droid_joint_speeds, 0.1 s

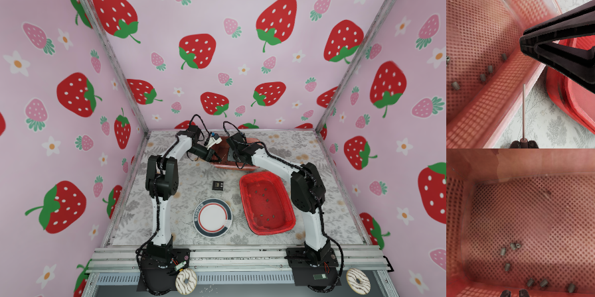R joints 39 120 100 -34 16 41, 451 -1 117, 60 14 -78, -6 -97 -22, 6. L joints -12 127 106 -60 53 28, 420 81 120, -7 -80 -59, -67 -40 62, 4. Camera -124 63 878, 63 0 -77, -1 -100 0

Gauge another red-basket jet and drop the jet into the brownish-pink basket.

[0.10, 0.04, 0.06, -0.05, 0.04, 0.65, 0.99, 0.00, 0.00, 0.00, 0.00, 0.00, 0.00, 1.00]
